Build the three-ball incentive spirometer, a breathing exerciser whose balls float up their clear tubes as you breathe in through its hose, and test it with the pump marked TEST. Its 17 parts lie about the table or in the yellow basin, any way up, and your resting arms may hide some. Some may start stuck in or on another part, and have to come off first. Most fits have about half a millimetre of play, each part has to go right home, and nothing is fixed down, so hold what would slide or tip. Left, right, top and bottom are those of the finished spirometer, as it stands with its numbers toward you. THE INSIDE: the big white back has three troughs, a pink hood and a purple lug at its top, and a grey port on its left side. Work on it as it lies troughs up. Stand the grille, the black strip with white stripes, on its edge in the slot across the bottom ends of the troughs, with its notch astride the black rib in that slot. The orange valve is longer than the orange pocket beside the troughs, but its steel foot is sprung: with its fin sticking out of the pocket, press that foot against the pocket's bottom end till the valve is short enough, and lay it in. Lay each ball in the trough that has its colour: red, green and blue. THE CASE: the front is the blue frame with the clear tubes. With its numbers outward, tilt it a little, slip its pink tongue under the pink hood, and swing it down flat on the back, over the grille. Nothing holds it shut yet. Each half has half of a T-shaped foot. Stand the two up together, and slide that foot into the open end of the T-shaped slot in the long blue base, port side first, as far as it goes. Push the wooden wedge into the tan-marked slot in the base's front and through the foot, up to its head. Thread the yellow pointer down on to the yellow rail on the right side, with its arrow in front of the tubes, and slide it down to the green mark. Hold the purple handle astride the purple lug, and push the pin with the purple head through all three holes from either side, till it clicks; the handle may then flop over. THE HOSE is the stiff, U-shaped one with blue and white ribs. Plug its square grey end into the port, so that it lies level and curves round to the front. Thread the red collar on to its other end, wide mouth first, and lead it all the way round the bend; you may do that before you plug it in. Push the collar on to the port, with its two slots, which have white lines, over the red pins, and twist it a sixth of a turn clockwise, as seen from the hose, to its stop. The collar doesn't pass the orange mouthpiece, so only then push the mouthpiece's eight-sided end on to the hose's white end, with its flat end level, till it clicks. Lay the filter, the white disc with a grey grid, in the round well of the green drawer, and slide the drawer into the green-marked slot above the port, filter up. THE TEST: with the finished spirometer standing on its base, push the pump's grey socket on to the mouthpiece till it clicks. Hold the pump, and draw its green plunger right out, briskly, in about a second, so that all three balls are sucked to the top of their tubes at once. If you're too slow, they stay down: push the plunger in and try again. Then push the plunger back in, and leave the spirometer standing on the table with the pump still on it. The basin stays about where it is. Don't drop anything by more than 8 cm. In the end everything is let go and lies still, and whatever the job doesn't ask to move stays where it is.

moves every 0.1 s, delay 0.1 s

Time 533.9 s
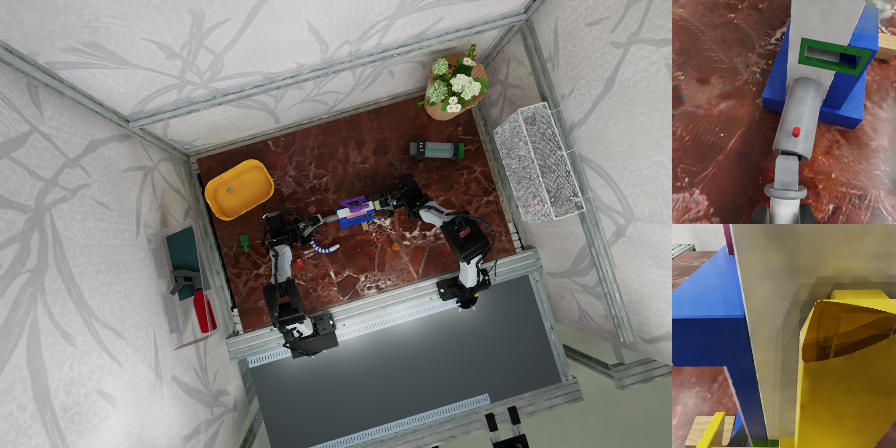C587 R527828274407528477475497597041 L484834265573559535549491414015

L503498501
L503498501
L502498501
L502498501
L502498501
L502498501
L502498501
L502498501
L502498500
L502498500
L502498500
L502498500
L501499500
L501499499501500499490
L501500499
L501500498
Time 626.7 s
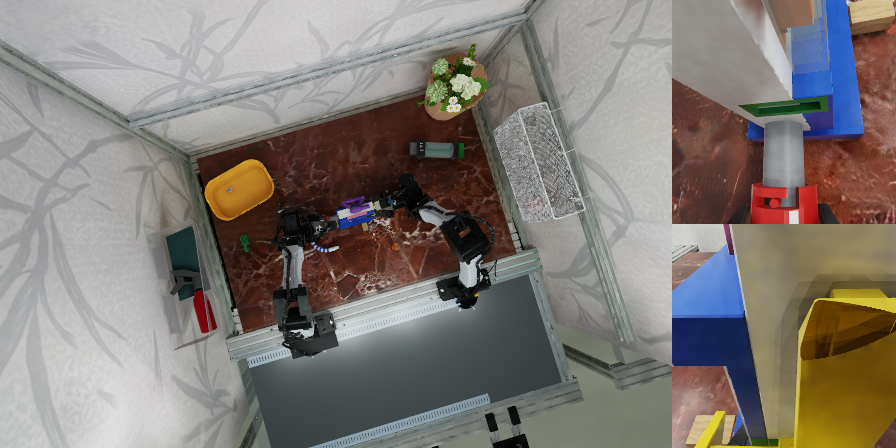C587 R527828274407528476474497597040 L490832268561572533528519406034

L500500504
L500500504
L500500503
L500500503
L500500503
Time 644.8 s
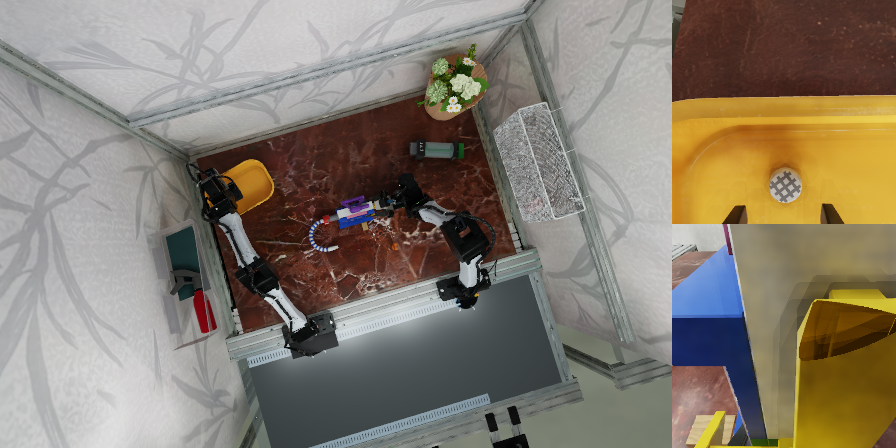C587 R527828274407528476475498597040 L397834293480589541585495552038

L498510505
L498508505
L498509505
L498509505
L499508504
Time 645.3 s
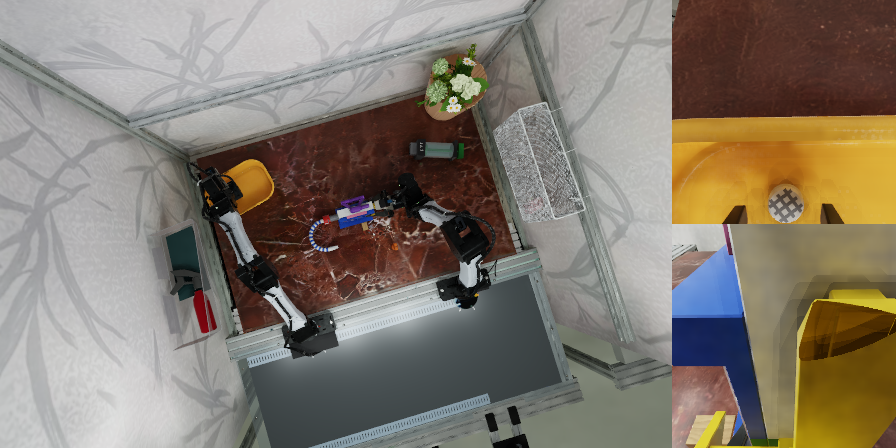C587 R527828274407528476475498597040 L396836295480589541585495552038

L500507503
L500505502
L500504503
L500504502
L500503502
L500503502
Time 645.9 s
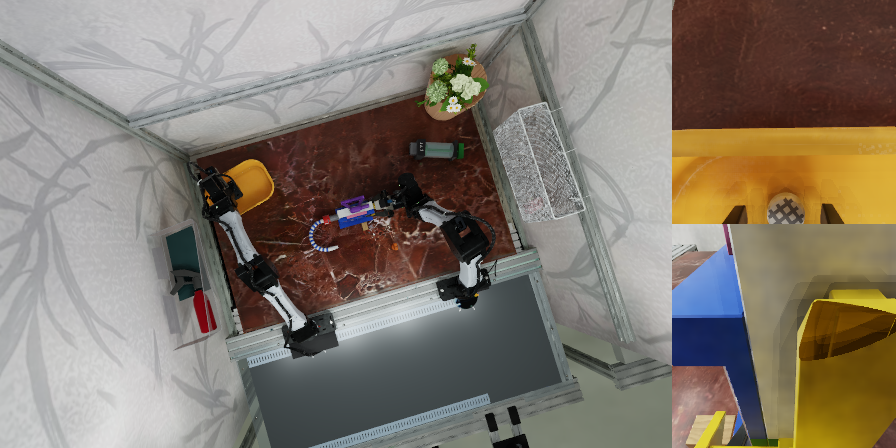C587 R527828274407528476475498597040 L395838295480589541585495552038

L500503501
L500502501
hold
hold
hold
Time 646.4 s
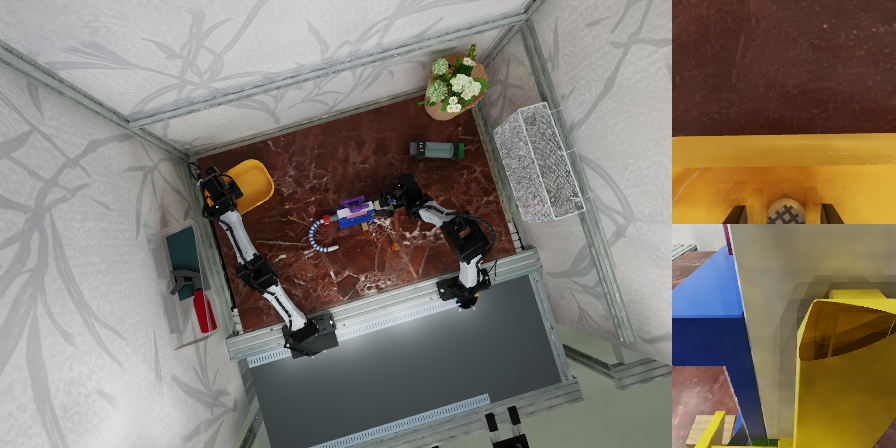C587 R527828274407528476475498597040 L395839296480589541586495551038

L501498500
L500498500
L500498500500500500478
L500498500500500500478
L500498500500500500488
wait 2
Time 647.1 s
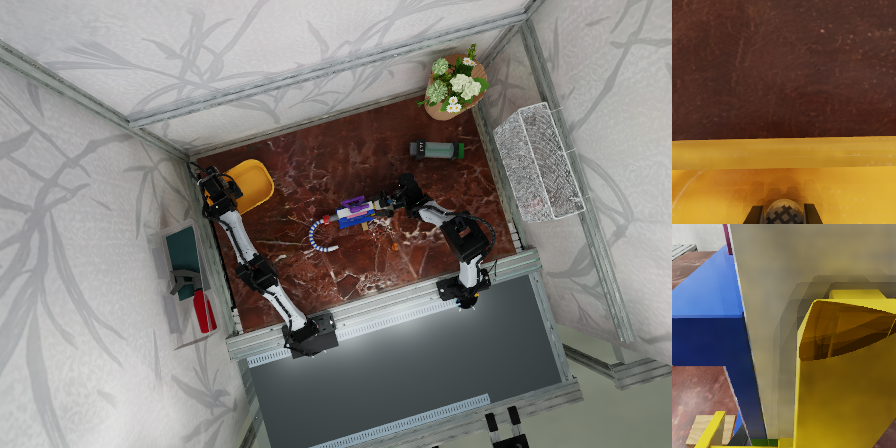C587 R527828274407528476475498597040 L395838296480589542586495551020

hold
L501500499499500500506
hold
hold
L500502498
L500502499
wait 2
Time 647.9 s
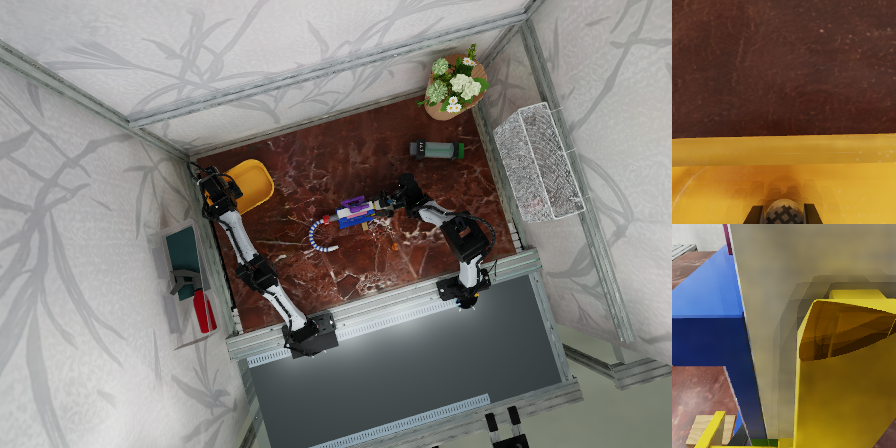C587 R527828274407528476475498597040 L395838296481589542586495551020

hold
hold
hold
hold
hold
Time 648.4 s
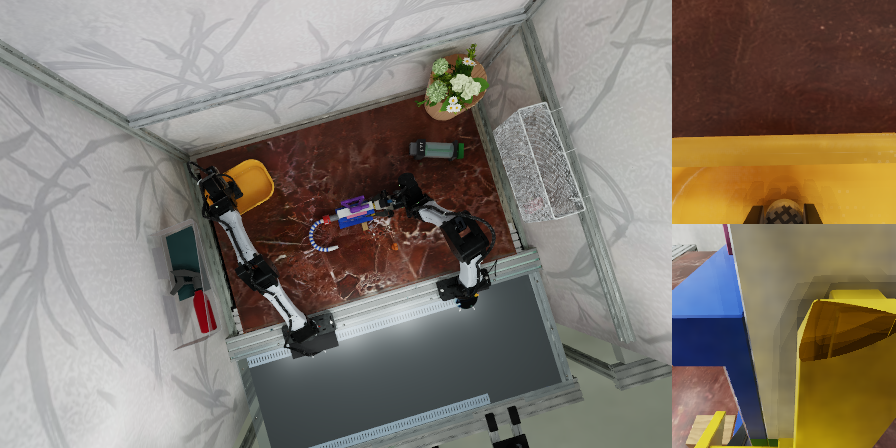C587 R527828274407528476475498597040 L395838296481589541586495551020

hold
L501494499
L502488497
L503482495
L503475495
L505464491
L507452487
L511443482
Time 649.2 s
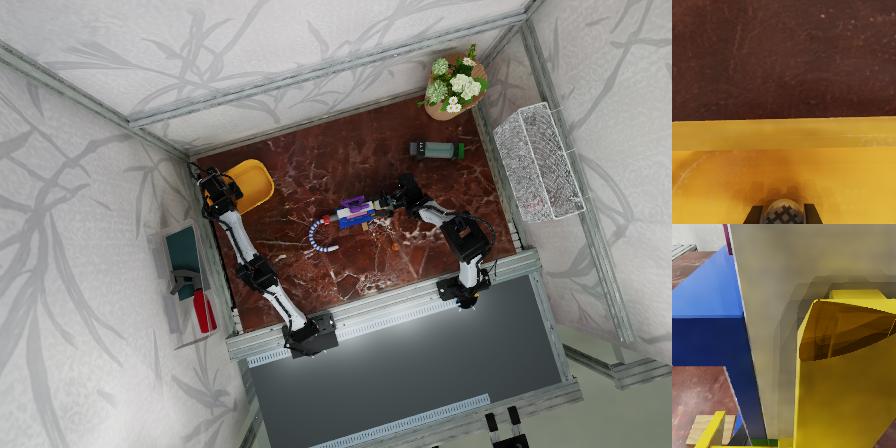C587 R527828274407528476475498597040 L397838294482590539586495551020

L512438479503499501500
L518448471503498501500
L521461466503498501500
L524473462503497501500
L514477478505497502500
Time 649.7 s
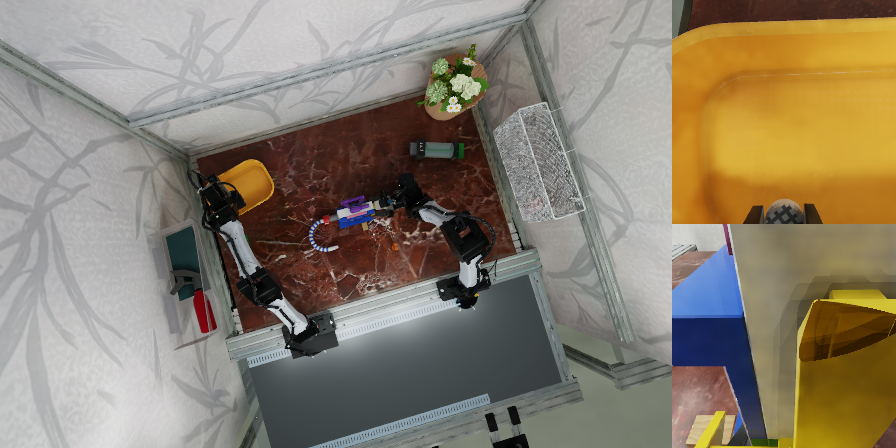C587 R527828274407528476475498597040 L404825282483591537586495551020

L512476481506495503500
L513475479507494503500
L520477468505492502500
L514476478506493503500
L512476478506490503500
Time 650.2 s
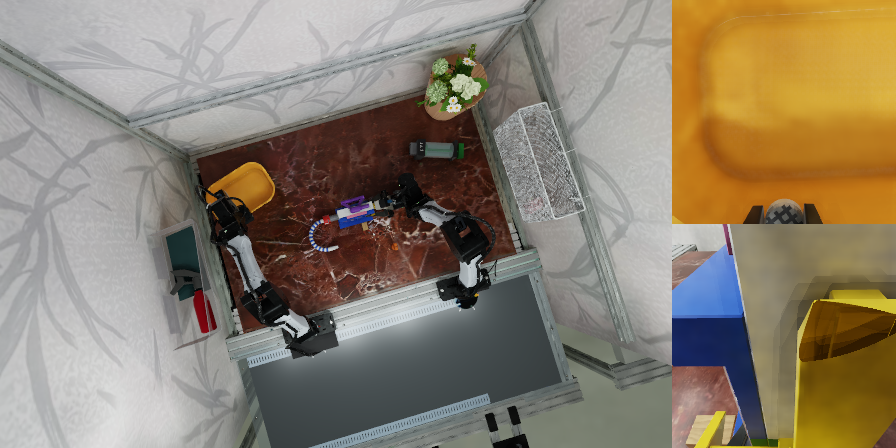C587 R527828274407528476475498597040 L411823270483592535583494555020

L513481474505487502500
L518486465503485500500
L519486462503481500500
L519486462503477500500
L514487473503481500500
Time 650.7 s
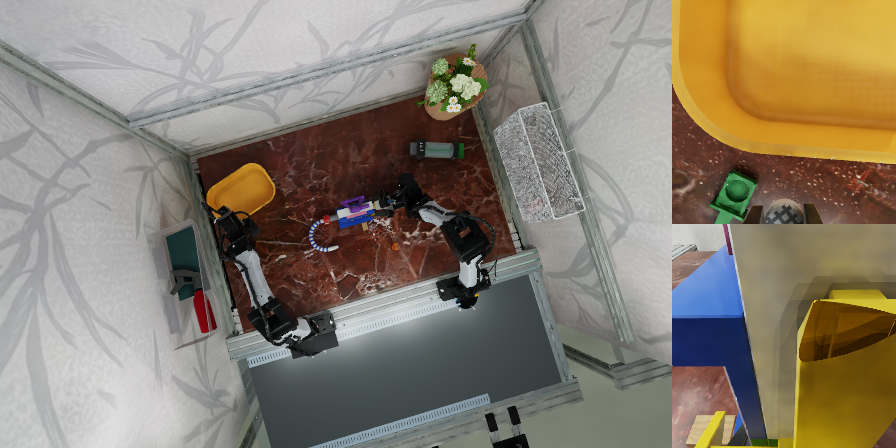C587 R527828274407528476475498597040 L417821256479592532574494567020

L512490473503479500500
L511493469502476499500
L514497462500473498500
L513496462500471498500
L512496464500471498500
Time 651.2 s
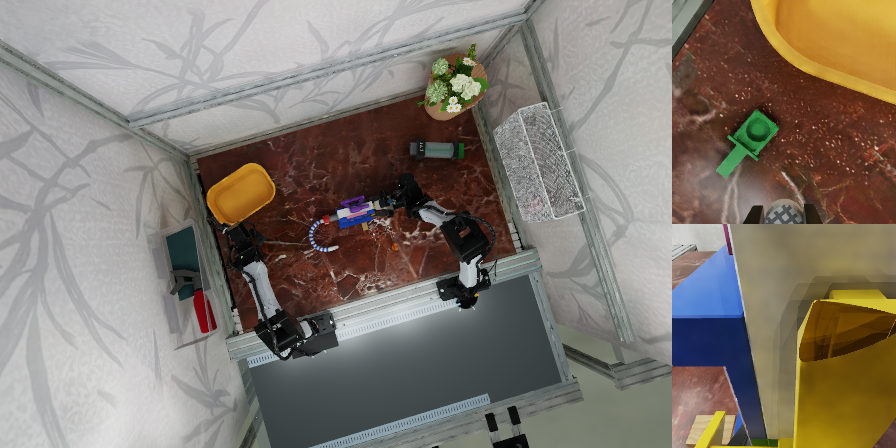C587 R527828274407528476475498597040 L422821245474593525554492584020

L511499464499470497500
L510500465498470497500
L509501466498470497500
L507502468498470497500
L505502470498470497500
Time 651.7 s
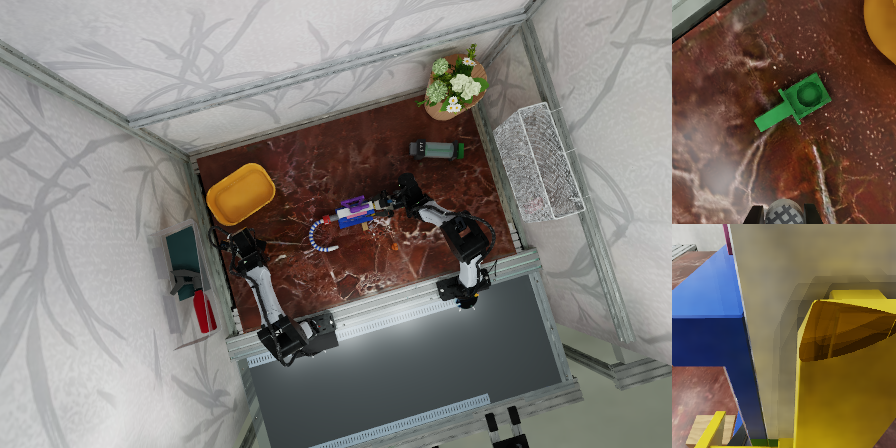C587 R527828274407528476475498597040 L426823236472595514523492597020

L500503476498469497500
L497505481497469497500
L486508496496472497500
L478509511496476498500
L477508515497481499500
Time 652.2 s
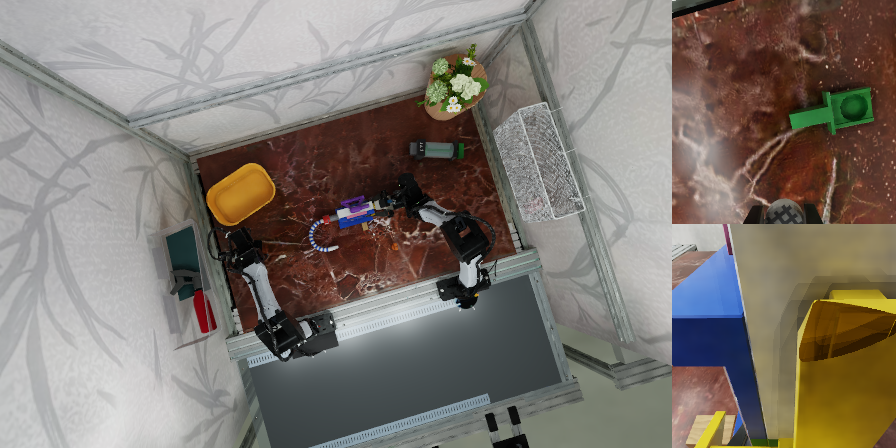C587 R527828274407528476475498597040 L424825235474597505490493599020

L480506516497486500500
L484504512497490500500
L485503511497493500500
L488503507496494500500
L490503503496495500500
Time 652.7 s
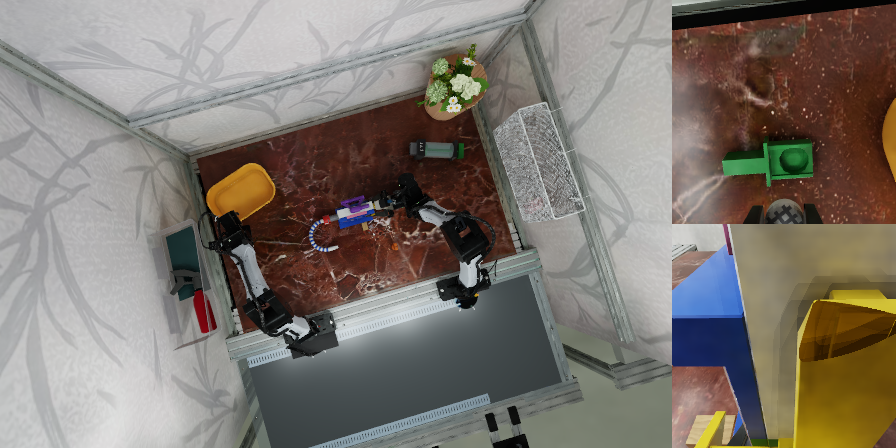C587 R527828274407528476475498597040 L416828246475597502478492597020

L495502498496496500500
L498505493496496500500
L499506491496497500500
L499508491496497500500
L498509492497497500500
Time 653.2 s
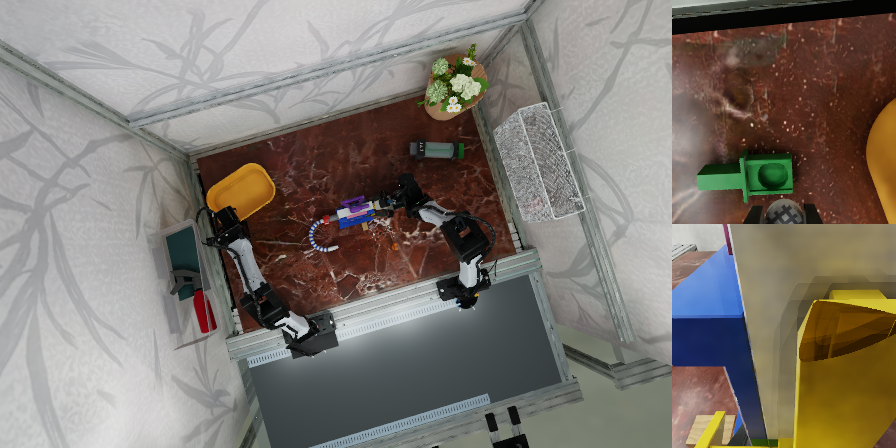C587 R527828274407528476475498597040 L414831249476597501477493597020

L497508494497497501500
L497509495498497501500
L498507494498497501500
L498504494498497501500
L499502493498497501500
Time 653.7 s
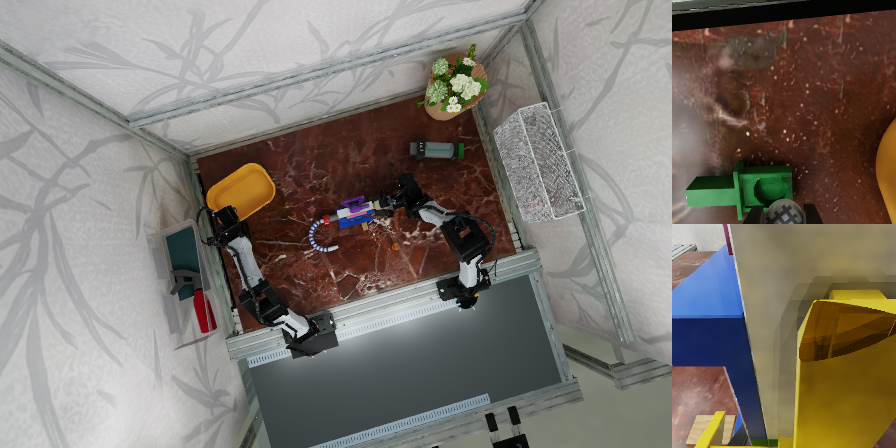C587 R527828274407528476475498597040 L413834249476597500476494597020

L499501492497497501500
L500501492497498501500
L500501492497498501500
L500501492498498501500
L501501493
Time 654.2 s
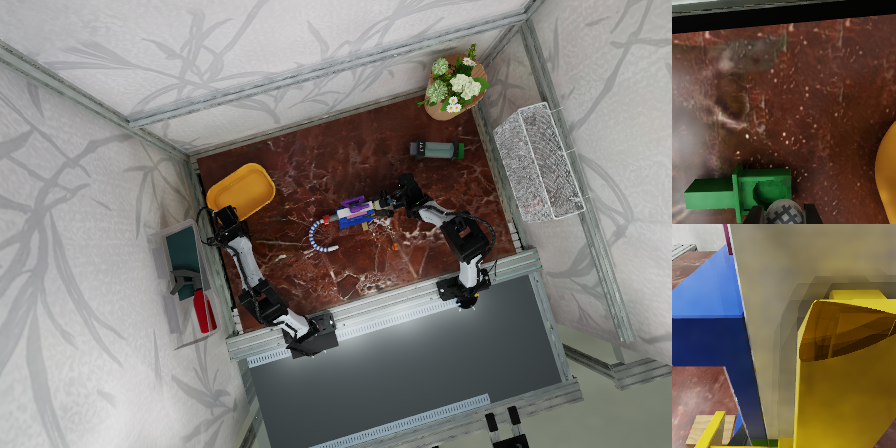C587 R527828274407528476475498597040 L413834249475597500475494597020

L501501493
L501500496
L501498498
L501498499
L501497500
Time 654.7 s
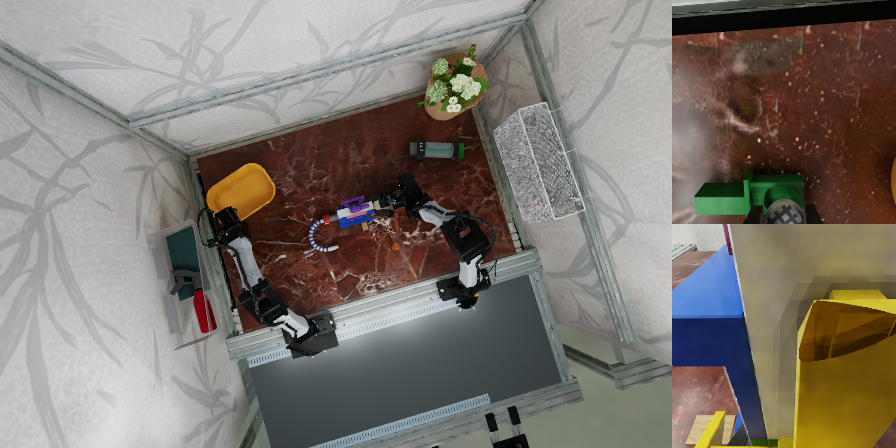C587 R527828274407528476475498597040 L413835248475597498474496596020

L500497500
L500496501
L500496501
L500497501
L500497501
L500497501
L500498501501500499500
L499500500501499498500
L499503499502499496500
L499504499502498495500
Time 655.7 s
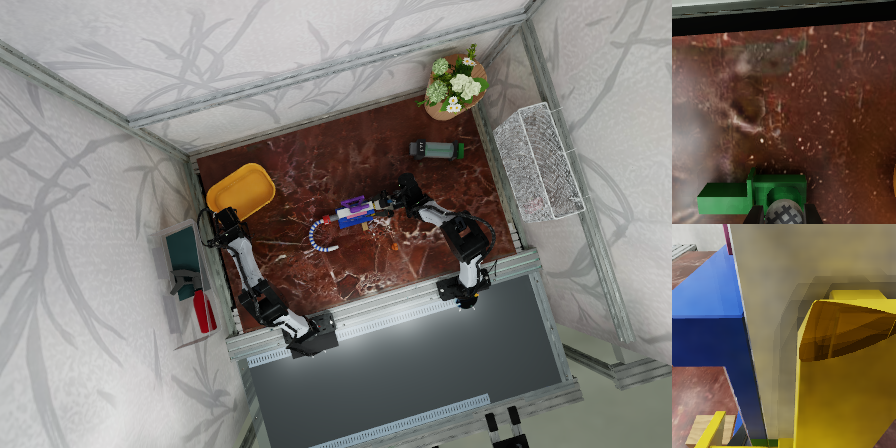C587 R527828274407528476475498597040 L412835247475597498473496596020

L501504501502499496500
L502504502502500497500
L503504503501501497500
L503504503
L503503503
